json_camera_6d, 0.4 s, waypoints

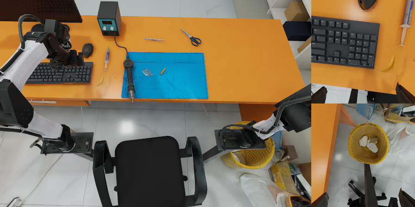R 646 31 805, 16 37 91, 25 88 -40, 91. L -382 -178 834, -5 10 99, 99 -12 6, 91. Camera 841, 1 -42 -91
{"right": {"position": [0.646, 0.031, 0.805], "rotation": [0.954, -0.297, -0.046, 0.254, 0.879, -0.405], "gripper": 0.091}, "left": {"position": [-0.382, -0.178, 0.834], "rotation": [-0.130, -0.988, 0.088, 0.990, -0.125, 0.063], "gripper": 0.091}}

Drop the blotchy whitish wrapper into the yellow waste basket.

{"right": {"position": [0.647, 0.026, 0.794], "rotation": [0.949, -0.306, -0.072, 0.254, 0.880, -0.401], "gripper": 0.092}, "left": {"position": [-0.382, -0.178, 0.834], "rotation": [-0.131, -0.988, 0.087, 0.990, -0.126, 0.065], "gripper": 0.092}}
